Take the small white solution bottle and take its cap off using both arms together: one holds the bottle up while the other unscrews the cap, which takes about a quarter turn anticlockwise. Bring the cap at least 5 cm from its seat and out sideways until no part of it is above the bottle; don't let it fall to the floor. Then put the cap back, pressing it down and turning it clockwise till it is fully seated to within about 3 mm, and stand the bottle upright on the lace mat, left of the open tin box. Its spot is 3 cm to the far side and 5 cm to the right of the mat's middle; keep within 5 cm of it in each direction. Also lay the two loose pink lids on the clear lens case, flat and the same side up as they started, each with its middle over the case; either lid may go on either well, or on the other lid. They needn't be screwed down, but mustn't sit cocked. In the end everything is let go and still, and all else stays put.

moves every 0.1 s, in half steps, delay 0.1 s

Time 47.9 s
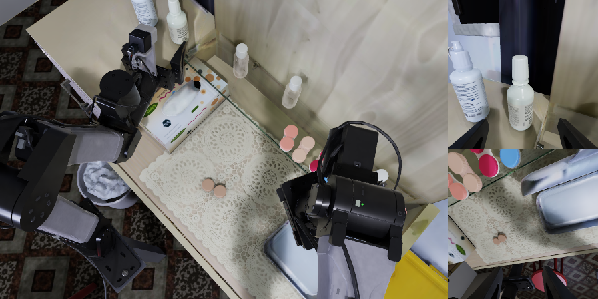C571 R529649273489597519534522408045 L469657363535502594594500465076

R500482493
R499496498
hold
R501502502
R502502503
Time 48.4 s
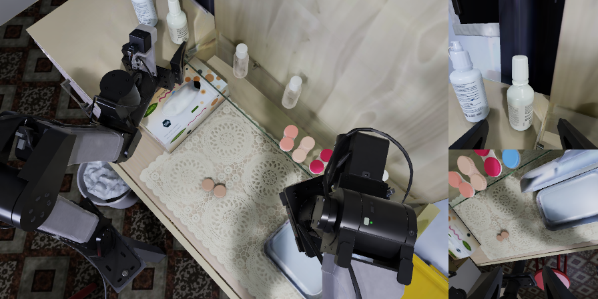C571 R529646271488597522532524409045 L469657363535502594594500465076

R502502503
R502502503
R502502503
R502502503
R501504504
R499504503
R499504503
R499504503 L506508520
R501506502 L512516543
R501506502 L517518558
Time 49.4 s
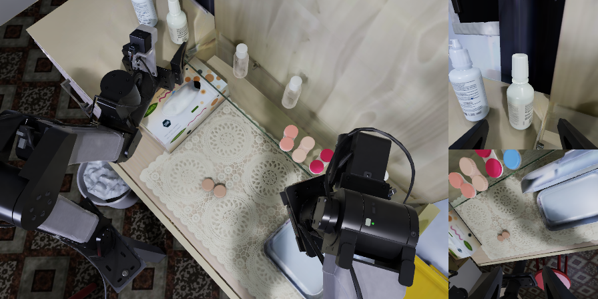C571 R529645271488597522532525409045 L469659364535504594594500465076

R500506500 L519498560506502498500
R500504500 L514480553512502497500
R500502500 L509472538512502497500
L510474532512502497500
L510476529512502497500
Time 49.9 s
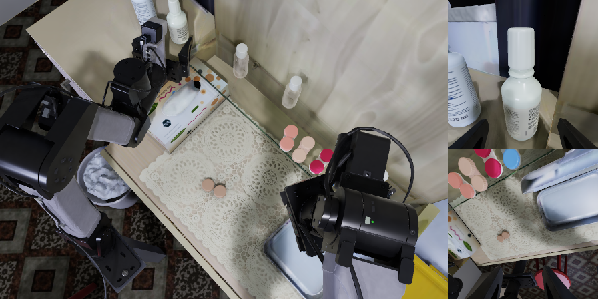C571 R529646271488597522532524409045 L471665372534508594594500466076

L510478532509502496500
L508480530509502496500
L509476528509502496500
L509480528511502498500
L509482528509502499500
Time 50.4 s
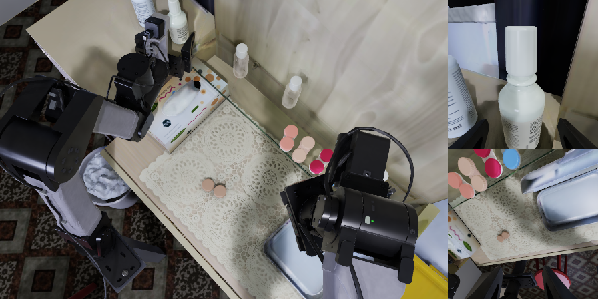C571 R529646271488597522532524409045 L473665375534507594594500466076

L507480524508502497500
L505476518509502496500
L503478515508502497500
L505480514508502497500
L505478514508502497500
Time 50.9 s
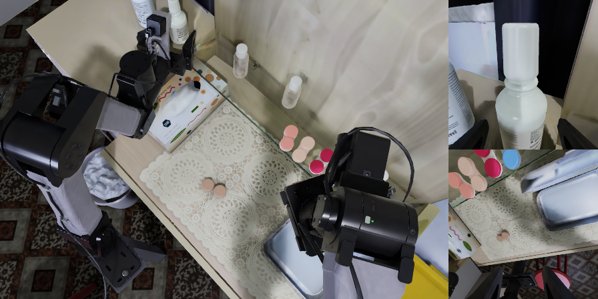C571 R529646271488597522532524409045 L473666377534507594594500466076

L505478514508502497500
L502480511508502497500
L503488505506502498500
L503494501
L504496499
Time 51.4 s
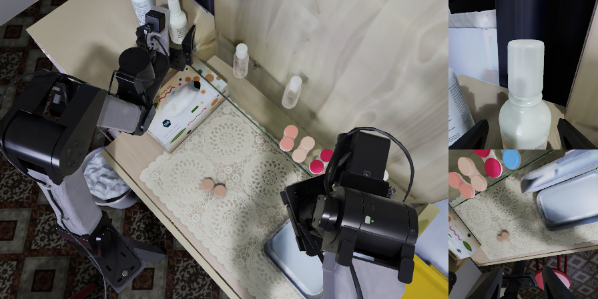C571 R529646271488597522532524409045 L473664379534503594594500466076

L503496501
hold
hold
hold
hold
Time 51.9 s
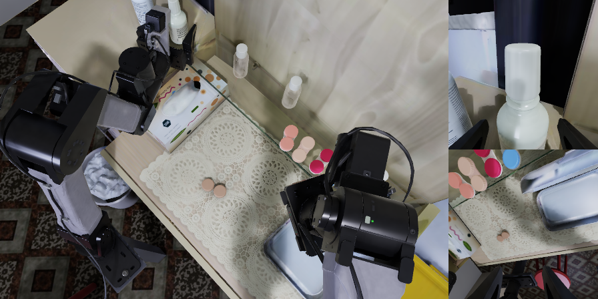C571 R529646271488597522532524409045 L474663379535503594594500465076

L500502500498500501460
L500502500498500501460
L500502500498500501474
L500502500498500501488
L500502500500500500488
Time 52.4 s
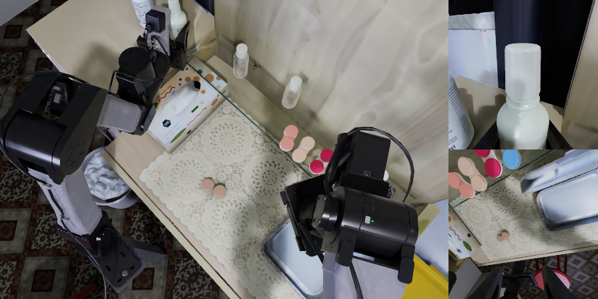C571 R529646271488597522532524409045 L474663379535503594594500465043

L500502500498500501488
L500486500
L500470500
L510452469
L520434436500502500490
L530434415504508499490
L542454404503514501490
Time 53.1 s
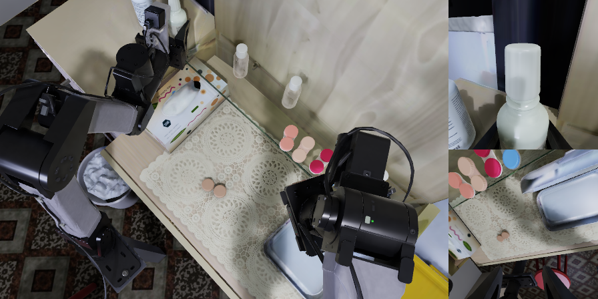C571 R529646271488597522532524409045 L475657375536504593593500464043

L538480409498516501490
L537498412495518503490
L541500410497522502490
L545498409498524501490
L548498407499528503490
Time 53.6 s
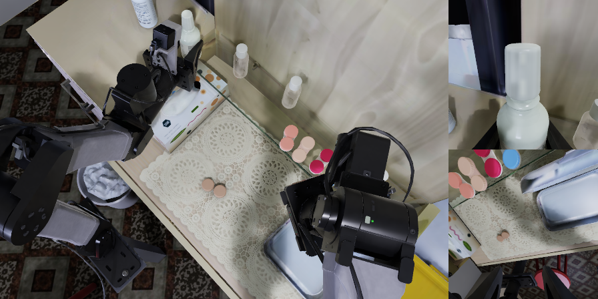C571 R529646271488597522532524409045 L484654357549505587587500451043

L550498406501530502490
L549498404501532502490
L549502404501532502490
L551504403502534503490
L549506404502534503490
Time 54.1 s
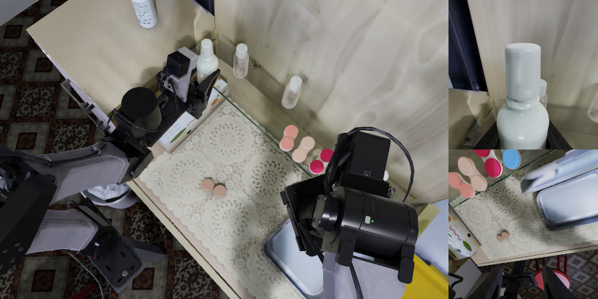C571 R529646271488597522532524409045 L492654343563507577578500437043

L548510403505534504490
L546512404507536503490
L544512408508536504490
L542510409513536501490
L544506408517538500490
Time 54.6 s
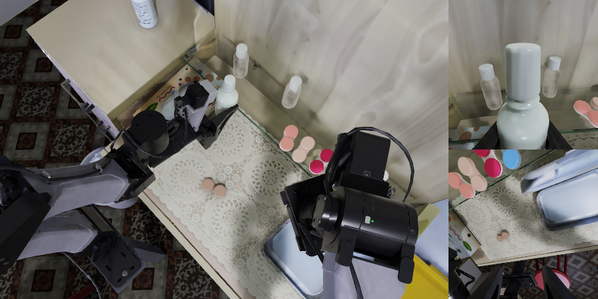C571 R529646271488597522532524409045 L503660326579512560560501420043

L538504417519536499490
L538512421520538501490
L537520419522538500490
L531516428521534498490
L533516424523536499490
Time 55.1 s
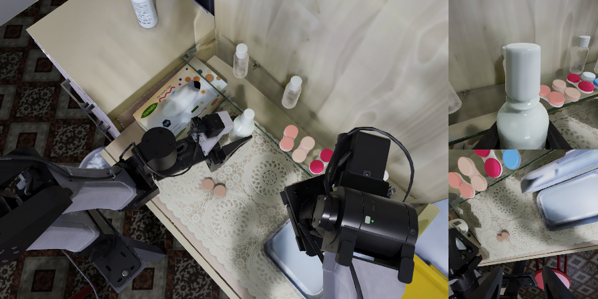C571 R529646271488597522532524409045 L510667313590514542541508409043

L533508424527538497490
L528504431524534496490
L528506423521534495490
L530504415520534494490
L532508408518534495490
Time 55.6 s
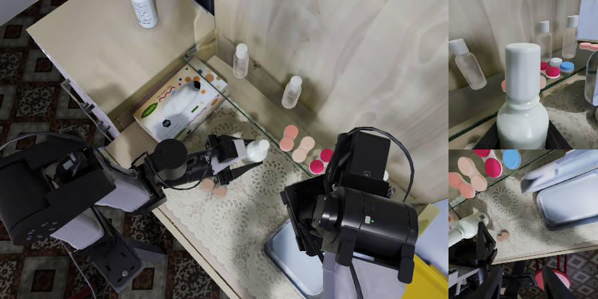C571 R529646271488597522532524409045 L517673302596513524522516404043

L528506406514530495490
L525496416511524495490
L520492426510520493490
L511494449508512494490
L510496462507508496490
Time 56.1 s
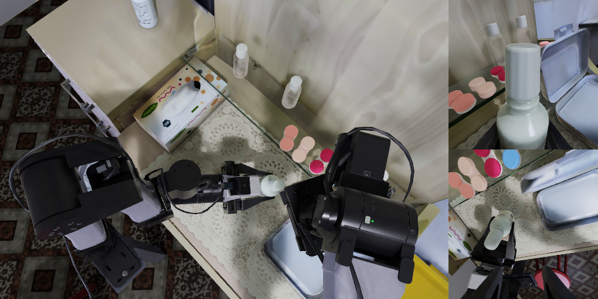C571 R529646271488597522532524409045 L523676288599514507504519402043

L509492467506504494490
L509488470506504494490
L509488477506502494490
L508486483506500494490
L507486486506498494490
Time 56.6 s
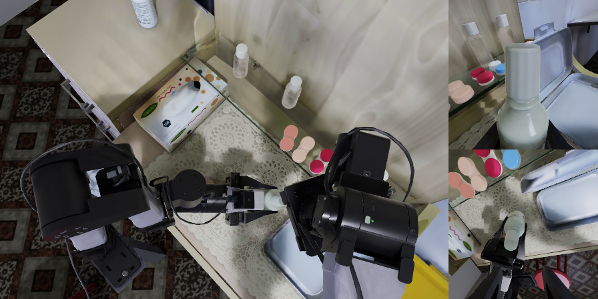C571 R529646271488597522532524409045 L524678282599515501498519402043

L507486486506500494490
L508488487506500494490
L510488486506500494490
L509488489506498494490
L506486494504498492490
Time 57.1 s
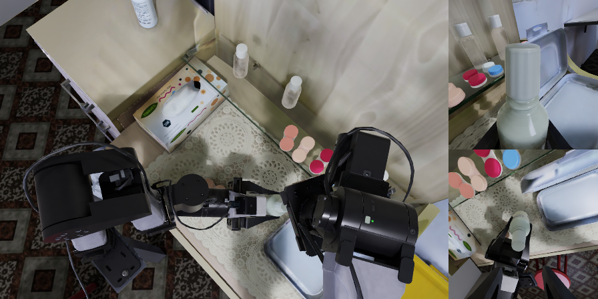C571 R529646271488597522532524409045 L525678278599516499496519402042

L503486498504498492490
L503484501504496492490
L503480501504496492490
L503478501504496492490
L503480498504498492490
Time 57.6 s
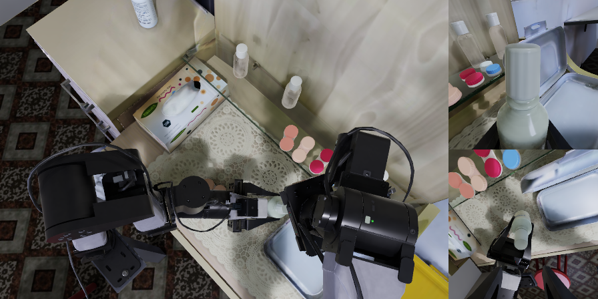C571 R529646271488597522532524409045 L525679279599516500497520402042

L502482499504500492490
L502484499503500493490
L500490500
hold
hold
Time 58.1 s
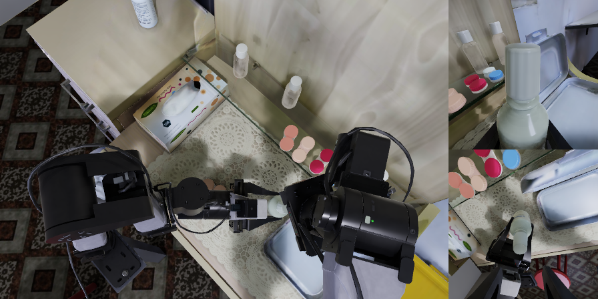C571 R529646271488597522532524409045 L526676278599513501498521402042

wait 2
R493522507
R488538511
R485548517
R488536525508502497500
R490524531512502497500
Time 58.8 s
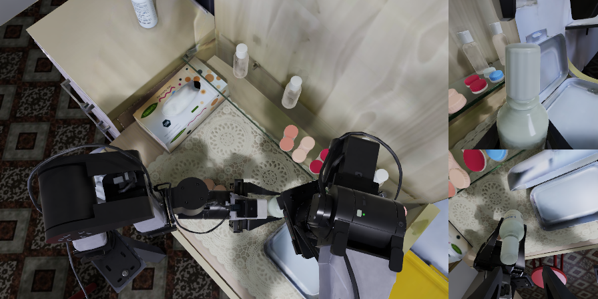C571 R528653270486598516533520408045 L526676278599513501498521402042

R493518529512502497500
R493512526512504497500
R491512523511502498500 L501494497
R492506520511502498500 L501488497
R492506520511502498500 L502482496503502493490
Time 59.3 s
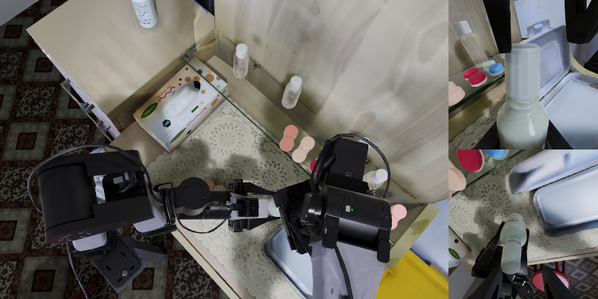C571 R527658272487598517532521408045 L525679279599517503499520402042

R490508521511502498500 L502480496502502492490
R490512521509502499500 L502480496502502492490
R490510521508502497500 L502478496503504491490
R492508520508502497500 L504476495503504491490
R491506518508502497500 L504474495502504489490
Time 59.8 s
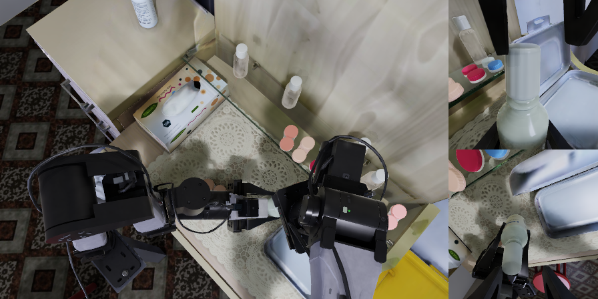C571 R527659272487597518532522408045 L525680279598518503499520402042

R492506517506502498500 L505476497502502489490
R496500515506502498500
R496498512506502498500 L501518504497498507490
R497498509 L501524504497498509490
R497498507 L501528504498498511490
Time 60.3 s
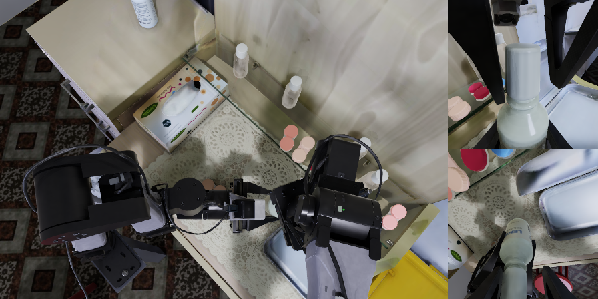C571 R526660274487597520532524408045 L526673278600508501499523403042

R499496503 L501528504498498511490
R501496502 L498528504496498512490
L498530504496498512490
R502496499 L498530504496498512490
R501496497 L498528504498498511490
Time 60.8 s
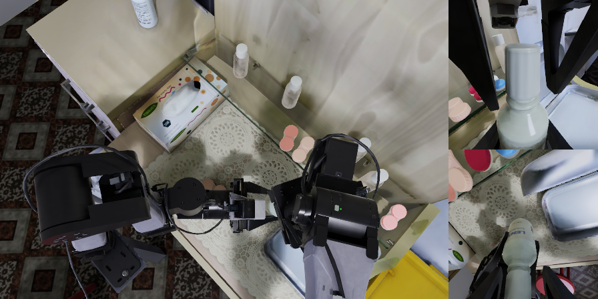C571 R526660275487597521532524408045 L526673278600508501499523403042

R501496497 L498524504497498509490
L498516504497498507490
R501496497 L499510503
L499504503
hold
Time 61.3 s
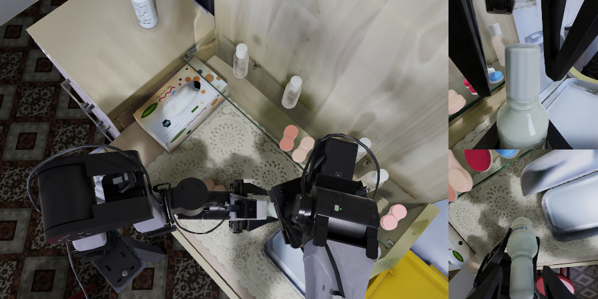C571 R526660275487597521532524408045 L526676278599513500498521402042

hold
hold
hold
R500496500500500500464
R500498500500500500464 L498498501
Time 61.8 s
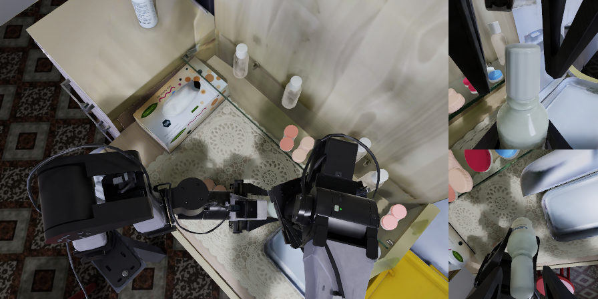C571 R526660275488597521532524408036 L526677278599513500498521402042

R500498500505458489482 L497498499
R501498502510416479487 L499498498
R501498502514380471487
R500498500515360468487
R500498500515350466490
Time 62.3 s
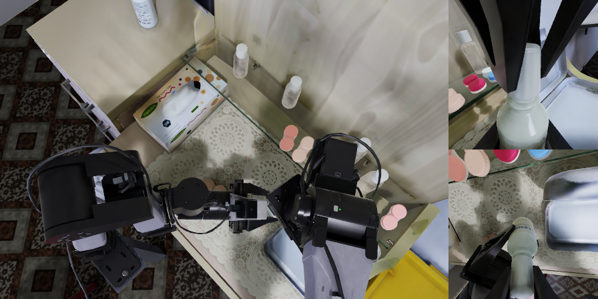C571 R526660274488597521563524426023 L526677278599513500498521402042

R500498500516346463490
R500498500516344463490
R500500500516342463490 L500498500
R501492497511384473490
R501484494506426484490
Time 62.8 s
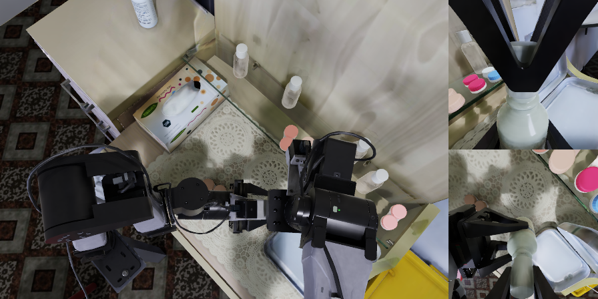C571 R527660274489597520599508513023 L526677278599513501498521402042

R504472492504460492490
R504462492502478496490
R506452491502488499490
R507448488500494500490
R507450488
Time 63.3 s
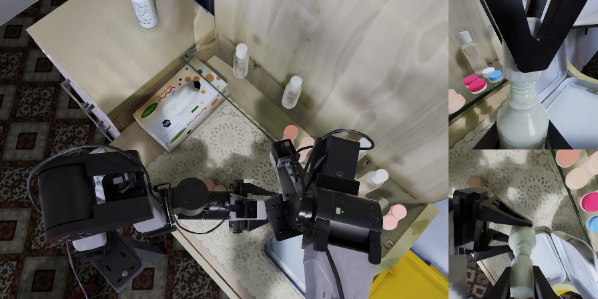C571 R527656274490598520596504529023 L526676278599513501498521402042

R507454488
R507462486
R509468482
R518482466
R524486457
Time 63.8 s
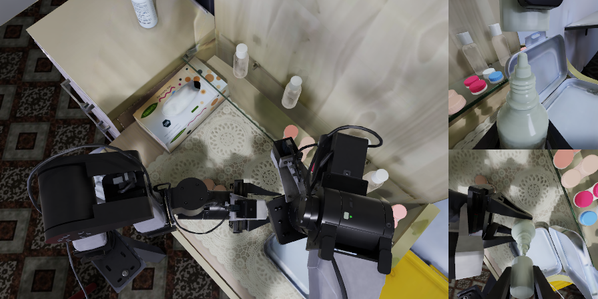C571 R527650272491598519595503530023 L526676278599512501498522402042

R520490462
R516502463
R511514471499496506490
R513518472499498506490
R513512479502498506490
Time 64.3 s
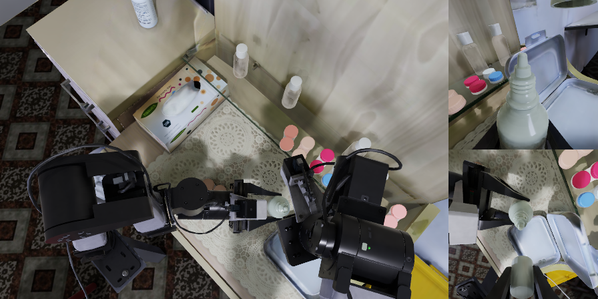C571 R531649264492598518595503530023 L526676278599512501498522402042

R510506491505498504490
R510504493506498506490
R509506496506498506490
R509508496506498506490
R508508497506498506490
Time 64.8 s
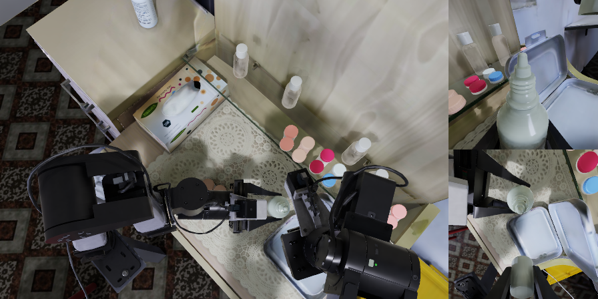C571 R532651259492598517595503530023 L526676278599512501498521402042

R506504501506498506490
R504500507506498506490
R503498508504498507490
R503500508504498507490
R503500508504500507490
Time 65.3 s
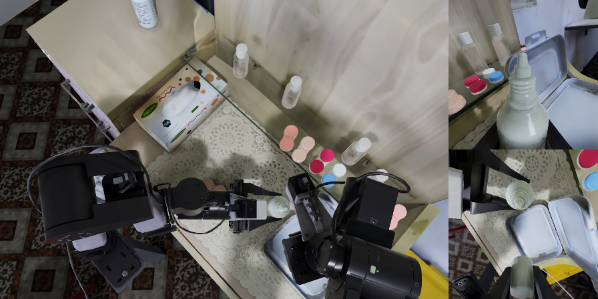C571 R533652258492598517595502530023 L526676278599512501498521402042

R503500508504500507490
R500500507504500507490
R496500508503498505490
R496500505
R498502504
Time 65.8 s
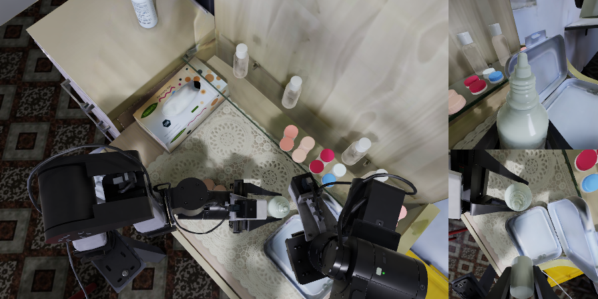C571 R533652259490598519595504530023 L526676278599512501498521402042

hold
hold
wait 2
R494496516499510503490
R488492532498518504490
R478486553497526507490
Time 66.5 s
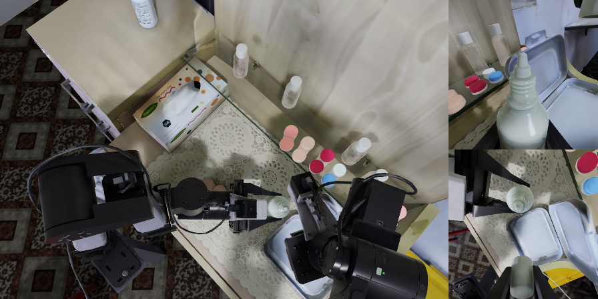C571 R533651260490597520596504528023 L526676278599512501498521402042

R470486563496530508490
R468492556493530507490
R470500542491534508490
R478510522490526507490
R485518510491518504490
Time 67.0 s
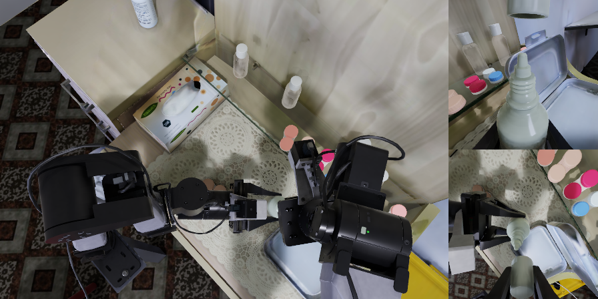C571 R530649272489597524598508516023 L526676278599512501498521402042

R487524506491512501490
R488532508493508500490
R487542506490506499490
R490548507492504498490
R492542510493502497490
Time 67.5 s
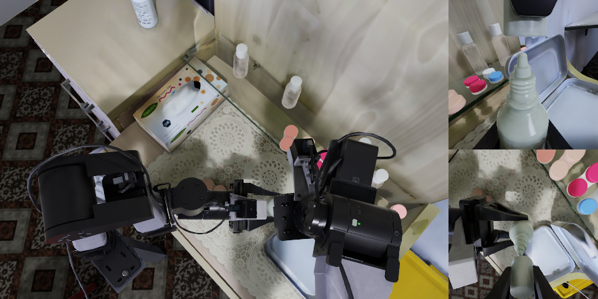C571 R528652272488597522599510510023 L526676278599512501498521402042

R492538510493502497490 L500498500
R494536509493502497490 L500490500
R494540509493504497490 L502488499
R496536508493504497490 L502486499501500494490
R494536506493504497490 L502484499503500493490
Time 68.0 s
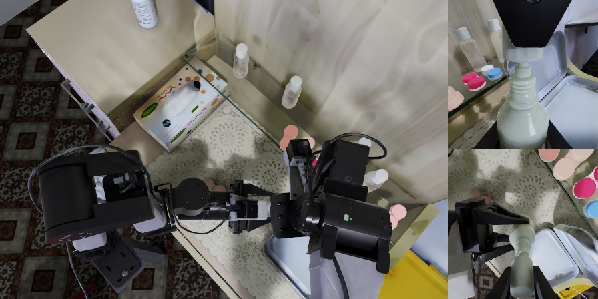C571 R527655273488597522599510510023 L526677278599514501498521402042

R497534507493502497490 L502480499502500492490
R496532505495502496490 L502480499502500492490
R496526505495502496490 L502480499502500492490
R498522504495504496490 L502480499502500492490
R498518501493504497490 L502480499502500492490
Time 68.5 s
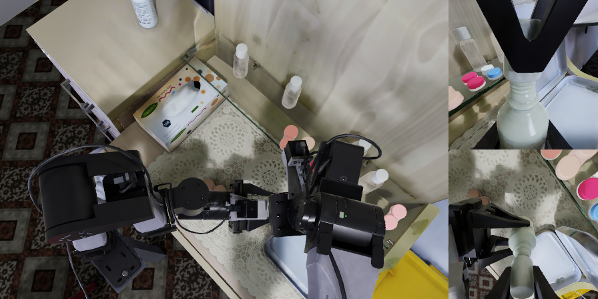C571 R527658274488597522599510510023 L526677278599514501498521402042

R498518501493504497490 L502482499503500493490
R498518501493504497490 L502484499503500493490
R500518500495502496490 L502488499
R500512500 L502492499
R501510497 L501494497
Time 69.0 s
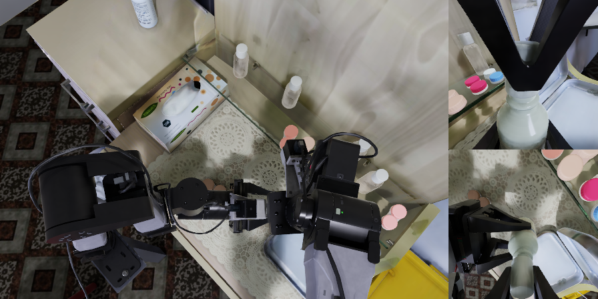C571 R527659275488597521599511509023 L526676278599512501499521402042

R502508496 L501494497
R501508494 L501494497
R502506496 L502492496
R502506496 L502490496
R501504497 L501490497
